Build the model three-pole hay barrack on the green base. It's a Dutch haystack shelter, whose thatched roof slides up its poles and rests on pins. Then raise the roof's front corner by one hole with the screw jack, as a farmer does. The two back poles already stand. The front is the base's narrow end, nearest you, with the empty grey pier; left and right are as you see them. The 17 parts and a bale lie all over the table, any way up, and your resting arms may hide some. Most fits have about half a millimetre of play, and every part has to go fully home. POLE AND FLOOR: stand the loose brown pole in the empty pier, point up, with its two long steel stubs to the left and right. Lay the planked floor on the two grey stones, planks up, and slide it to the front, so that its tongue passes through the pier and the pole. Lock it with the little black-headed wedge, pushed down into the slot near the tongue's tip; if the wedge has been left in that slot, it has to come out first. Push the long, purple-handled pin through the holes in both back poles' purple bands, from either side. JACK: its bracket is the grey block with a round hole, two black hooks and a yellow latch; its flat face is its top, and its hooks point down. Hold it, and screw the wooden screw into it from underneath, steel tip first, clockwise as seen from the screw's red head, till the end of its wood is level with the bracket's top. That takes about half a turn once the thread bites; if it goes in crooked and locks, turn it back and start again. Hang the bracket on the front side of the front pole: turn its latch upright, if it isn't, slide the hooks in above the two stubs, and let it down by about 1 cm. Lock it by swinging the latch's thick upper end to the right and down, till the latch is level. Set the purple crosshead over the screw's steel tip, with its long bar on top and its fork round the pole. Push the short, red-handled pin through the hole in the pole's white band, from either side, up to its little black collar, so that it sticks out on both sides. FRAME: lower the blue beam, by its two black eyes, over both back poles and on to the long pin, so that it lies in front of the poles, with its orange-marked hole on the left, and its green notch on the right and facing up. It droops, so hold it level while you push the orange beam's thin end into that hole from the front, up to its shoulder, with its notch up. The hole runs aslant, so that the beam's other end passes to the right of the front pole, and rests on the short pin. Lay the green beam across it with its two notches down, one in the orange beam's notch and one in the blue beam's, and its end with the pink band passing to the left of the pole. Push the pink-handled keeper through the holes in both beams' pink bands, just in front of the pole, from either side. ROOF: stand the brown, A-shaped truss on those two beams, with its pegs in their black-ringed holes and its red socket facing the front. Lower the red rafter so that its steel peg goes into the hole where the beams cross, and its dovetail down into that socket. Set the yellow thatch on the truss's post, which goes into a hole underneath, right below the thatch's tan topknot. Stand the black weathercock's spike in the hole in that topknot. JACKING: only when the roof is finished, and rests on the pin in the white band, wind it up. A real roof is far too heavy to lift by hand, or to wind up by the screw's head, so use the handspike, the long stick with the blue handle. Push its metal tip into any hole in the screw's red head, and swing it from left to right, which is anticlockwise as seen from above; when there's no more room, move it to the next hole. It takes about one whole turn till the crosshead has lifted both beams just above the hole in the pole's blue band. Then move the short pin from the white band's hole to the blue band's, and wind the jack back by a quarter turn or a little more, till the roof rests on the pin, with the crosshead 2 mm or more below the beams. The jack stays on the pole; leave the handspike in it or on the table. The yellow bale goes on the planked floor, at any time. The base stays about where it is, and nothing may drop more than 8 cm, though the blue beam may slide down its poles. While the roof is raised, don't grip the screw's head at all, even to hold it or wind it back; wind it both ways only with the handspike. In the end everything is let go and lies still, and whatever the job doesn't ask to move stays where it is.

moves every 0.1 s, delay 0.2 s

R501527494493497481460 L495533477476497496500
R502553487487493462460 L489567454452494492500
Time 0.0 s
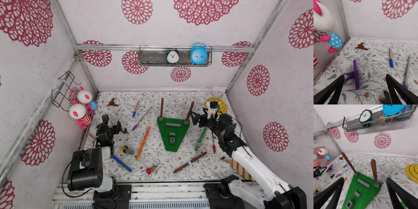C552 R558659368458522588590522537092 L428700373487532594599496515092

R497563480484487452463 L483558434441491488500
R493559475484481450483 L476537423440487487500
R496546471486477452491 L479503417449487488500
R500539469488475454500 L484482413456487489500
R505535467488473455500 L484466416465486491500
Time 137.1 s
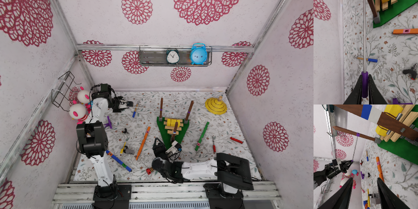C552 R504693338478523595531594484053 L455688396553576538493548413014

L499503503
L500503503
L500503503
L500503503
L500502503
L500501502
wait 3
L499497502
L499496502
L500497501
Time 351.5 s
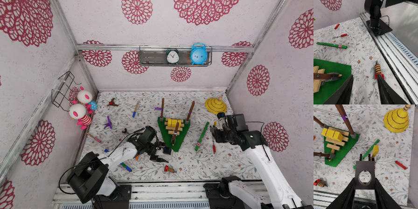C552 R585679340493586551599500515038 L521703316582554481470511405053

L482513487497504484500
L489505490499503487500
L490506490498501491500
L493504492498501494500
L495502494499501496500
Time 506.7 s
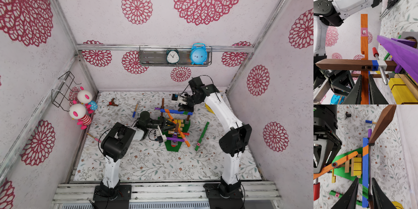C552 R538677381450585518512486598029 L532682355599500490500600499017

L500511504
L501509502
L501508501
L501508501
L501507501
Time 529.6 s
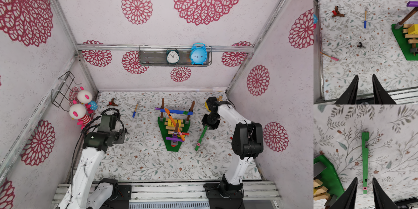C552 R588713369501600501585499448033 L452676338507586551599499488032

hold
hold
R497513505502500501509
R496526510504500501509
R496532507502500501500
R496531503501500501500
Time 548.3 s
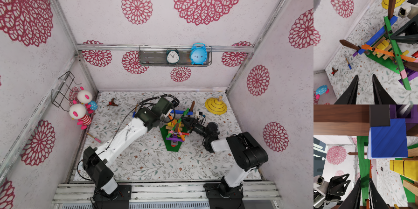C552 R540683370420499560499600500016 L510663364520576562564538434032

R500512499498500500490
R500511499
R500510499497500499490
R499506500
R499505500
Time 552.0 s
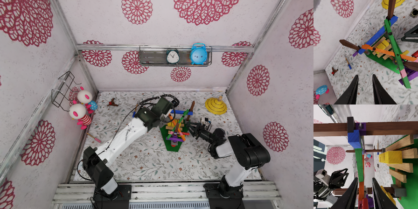C552 R550689363420502560499600497031 L510663364520576562564538434032

R500492499
R500494500
R500499501
R500502501
R500502502
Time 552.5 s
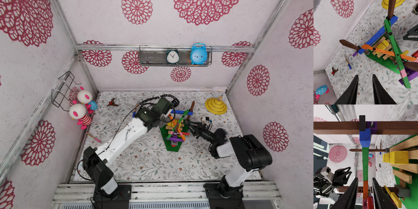C552 R550685363419498559498600500031 L510663364520576562564538434032

R500502501
R500502501
R500502502
R500502501
R500502501
R500502501
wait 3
R512537507489507479500 L487502518505486493500
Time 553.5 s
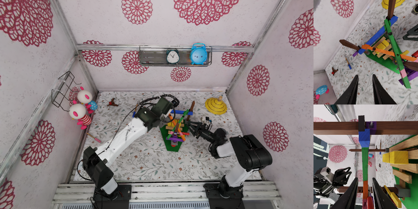C552 R550686363419499559498600500031 L510663364520576562564538434032

R523574512478513458500 L475504535510472486500
R535561503480512444500 L456516543512463484500
R544543490484508437500 L440518546513458483500
R551521473488502434500 L431519538515457484500
R557502461492497431500 L429514531517458484500
R559497450492490430500 L429510523519459484500
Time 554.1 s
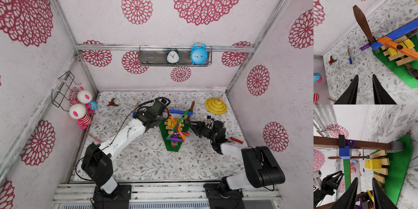C552 R556695368433535566536592487031 L496677373503574568584535459032

R559499441489485430500 L427509518521459484500
R557502435485481434500 L425511510522459485500
R554504433482478439500 L424512504522459487500
R545497440484480450500 L425511496524460488500
R538487448488482460500 L425509490525460489500
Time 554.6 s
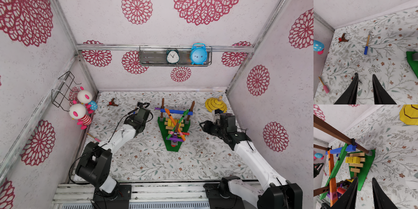C552 R572685357468571563589544496031 L466694375475567570596528508032

R528486459491486471500 L426508481526461490500
R521489467493489479500 L427506476527461491500
R514495476495493486500 L431507468526463493500
R509496484497495491500 L434509461524464495500
R506496490499497495500 L444508459520469498500
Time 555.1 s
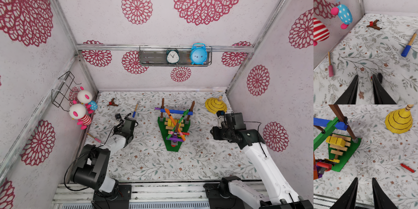C552 R583680344489584552599506512031 L437709364448559562582515555032

R504495494500498497500 L452507460516473499500
R503497495 L466500471514480500500
R503496496 L475495481513484501500
R502496497 L484492489510489501500
R502496497 L487493491507492501500
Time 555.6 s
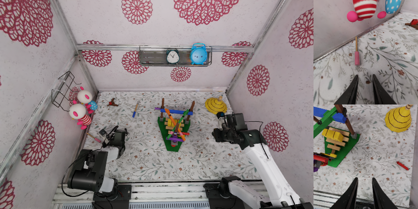C552 R585680341491586550599501515031 L418718345431554548561506579032

R502497498 L490493494505494501500
R501498498 L492492496505495502500
L494491499505496502500
L494491499505496502500
L494492499504496502500
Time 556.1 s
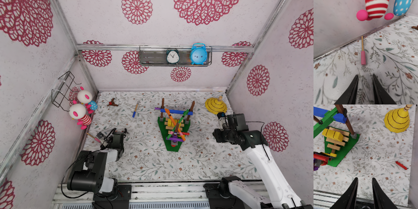C552 R585679340492586551599500515031 L416719343429553547557503582032

L494492499504496502500
L495492499503496502500
L496494499502497501500
L497497499
hold
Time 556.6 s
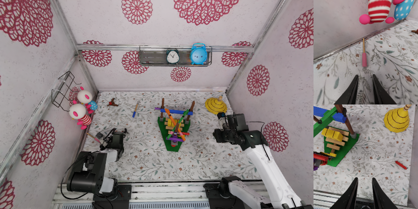C552 R585679340492586551599500515031 L415717342427550546554502584032

hold
hold
hold
hold
L501500502
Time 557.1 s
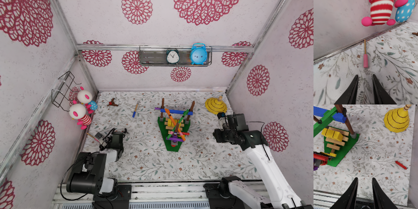C552 R585679340492586551599500515031 L414717342426550545553501585032

L501500502
L501499502
L495502514504501500508
L488505525506502501508
L485509525505502501505
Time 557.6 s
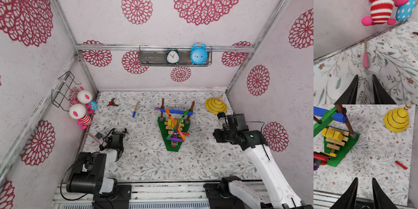C552 R585679340492586551599500515031 L414717342426550545553501585034

L488508524504503501500
L491505520504504500500
L490506516503503500500
L492507511501503500500
L495506510501503500500
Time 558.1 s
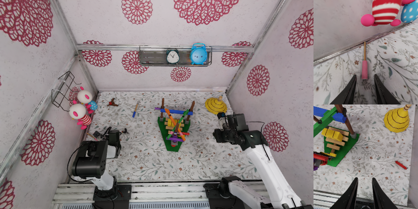C552 R585679340492586551599500515031 L408721347424548544550501586040

L497505509501503500500
L496506506500502500500
L498505504
L500504504
L502503505
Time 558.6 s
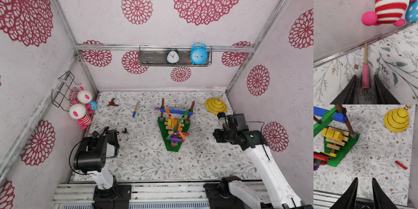C552 R585679340492586551599500515031 L405723348423548543550501587040

L502503504
L502503504
L502504503
L502503503
L501502502
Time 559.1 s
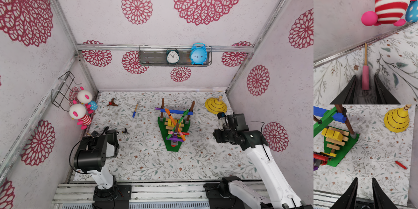C552 R585679340492586551599500515031 L404723348424547544550501587040

hold
hold
hold
hold
L500501499500499500495
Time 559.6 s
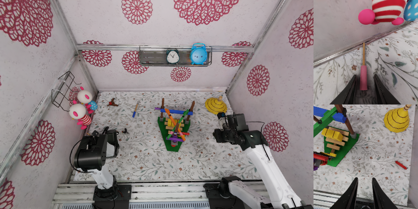C552 R585679340492586551599500515031 L405724349425548545552501586040

L500501499500499500495
L500500499500500500495
L500499499500500500495
L500499499500499500495
L500499499500499500495
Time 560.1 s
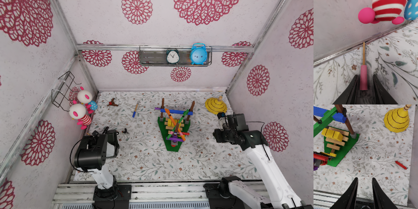C552 R585679340492586551599500515031 L405724349425548545552501586034

L500499499500500500495
L500499499500500500495
L500499499500500500495
L500499500500500500495
L500499499500500500495
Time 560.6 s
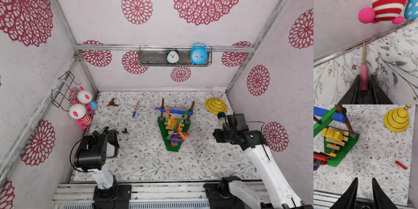C552 R585679340492586551599500515031 L405724349425548545552501586025

L500499500500500500495
L500499500500500500495
L500499500500500500495
L500499500501500500495
L500499500501500500495
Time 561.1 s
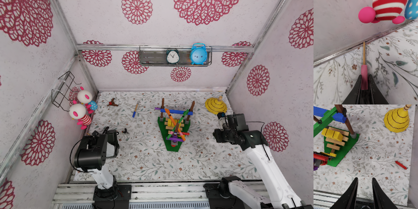C552 R585679340492586551599500515031 L405724349425548544552502586016

L500499500501500500495
L500499500501500500495
L500499500501500500508
hold
hold
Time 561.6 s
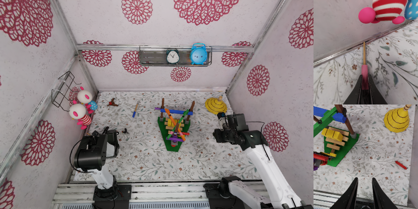C552 R585679340492586551599500515031 L405724349425548545552502586014

hold
R473495508504479505500 L501495489491501500500
R445490515508457511500 L502489479482502500500
R429487518511446514500 L509475470481507500500
R423487516512441516500 L515469465481513501500
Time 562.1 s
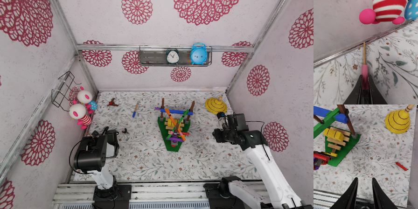C552 R583678341487585551598501522031 L405722348425549544552503586015

R425485510515442517500 L529472463486524502500
R428480505518444518500 L540482461488534504500
R433478501520447520500 L548496481485543505500
R437477498520449520500 L550501505482548507500
R447482496517457519500 L552509523478551510500
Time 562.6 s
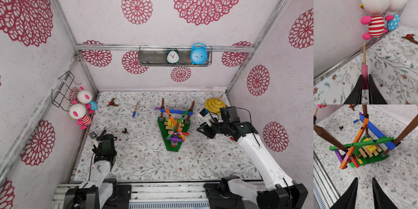C552 R559675347443572539563509577031 L412703337434546559568505573015

R455485494515463517500 L556514529476553512500
R466488492511472515500 L559505531482555513500
R474489492508478512500 L561495533488556513500
R482493493504485509500 L562489529494557513500
R487496493501489507500 L564486526498557513500
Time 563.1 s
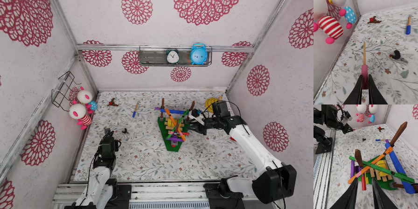C552 R544670347419555520523500597031 L429706344469557576595524520015

R491499493499492505500 L565484522502557514500
R493500494498494504500 L566481519506558514500
R494500494498495503500 L565477516511557513500
R494501494497496503500 L564474512514557512500
R494501494497496503500 L563471508518557511500
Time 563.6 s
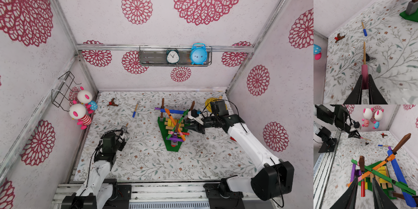C552 R542669347415550515515496599031 L448705352511561579583538459015

R496502495497497502500 L563470504521557510500
R498501496498498502500 L561468498525556509500
R499501497 L559467494527555507500
R500501498 L555465489530553505500
R500502499 L552464486532552503500
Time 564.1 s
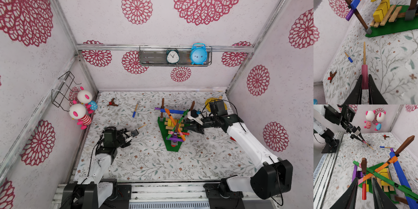C552 R540669346413548512512498599031 L468698354552552568539556427015

R501503499 L545464488532546501500
R501503499 L539464492531540500500
R501503499 L534470496525529499500
R501503499 L531477497519520498500
R501503499 L530486493511513498500
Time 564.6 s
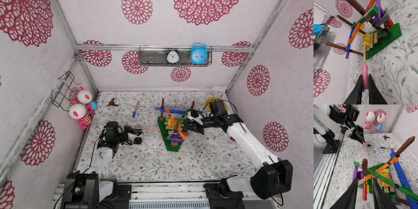C552 R540668346413548511512498599031 L483688352580536549500580440015

R501503499 L528492490506508497500
R501502500 L524499487502507498500
L519504487500505498500
L511501492499504499500
L507499495
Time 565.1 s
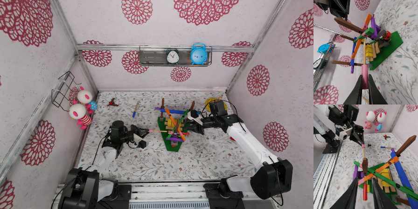C552 R540669345413548511512499599031 L493685348586529541493587452015

L504498497
L504498497
L504498497
L504498497
L504498497
L503499498
L502498499
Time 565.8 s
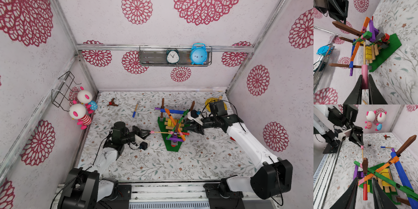C552 R540669345413548511512499599031 L495685347587529540492588452015

L501498499
hold
hold
hold
hold
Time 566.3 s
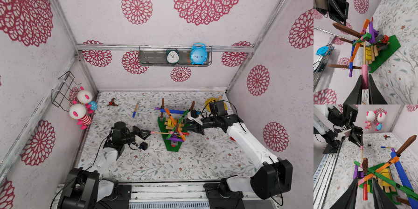C552 R540669345413548511512499599031 L495685346588529538492587451015

hold
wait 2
R489504505501502499500
R478509511502503500500
R475511511502503500500
R479511512501504500500
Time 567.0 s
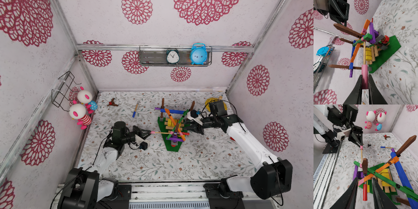C552 R539669345413548511511499599031 L495684346588529538492587451015

R484507511502504500500
R485506509502503500500
R486508504501502500500
R488509501499501500500
R492506501
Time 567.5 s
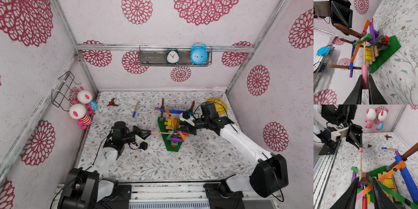C552 R531674346413549511511499599031 L495684346588529538492587452015

R495502503
R498501504
R499501504
R499501503
R499501503
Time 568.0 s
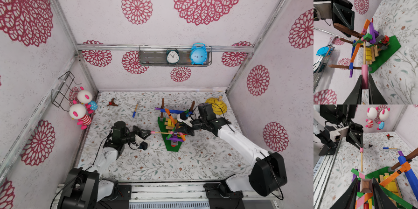C552 R529676346413549510511500599031 L495684346588529538492587452015

hold
hold
hold
R500500499500500500468
R500500499500499500468
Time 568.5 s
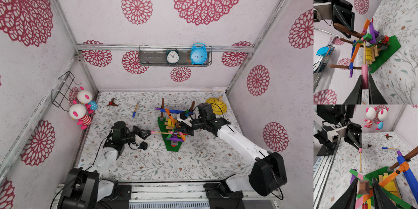C552 R528676347413549511512499599031 L495684346588529538492587452015

R500500499500499500486
R500500499500499500486
R500500499500499500486
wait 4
L502500502
L505500503
L504500503
L503500502
L501499503
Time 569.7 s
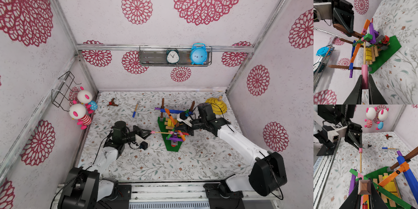C552 R528676347413549511512499599014 L496684347588529537492587451015

L501499503
L501499502
L501499502
hold
hold
hold
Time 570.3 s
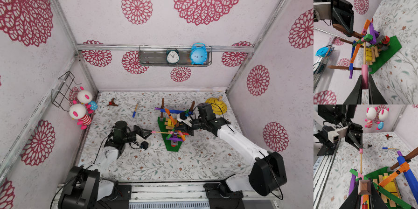C552 R528676347413549511512499599014 L496684347588529537492587451015

hold
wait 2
L497502499499502499500
L494502498498502498500
L495502498499502498500
L496500498500502498500
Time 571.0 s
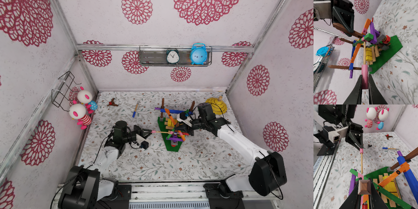C552 R528676347413549511512499599014 L496685347588529538492587451015

L498500497
L498501497
L498501497
L498502497
L498502497
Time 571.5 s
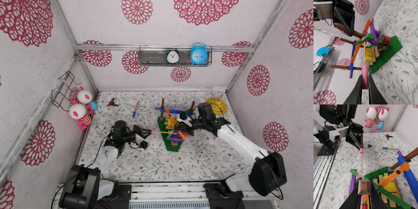C552 R528676347413549511512499599014 L496684348589528537493587451015

L499503497
L499503497
L500503498
L499503498
L499503499
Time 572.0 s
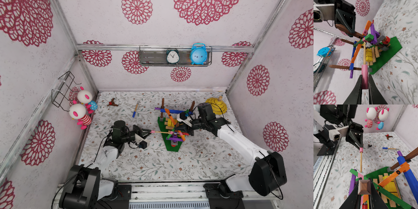C552 R528676347413549511512499599014 L495684347589527536493587451015

L500502499
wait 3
L503500501499501500500
L506499503
L506499503
L504497503
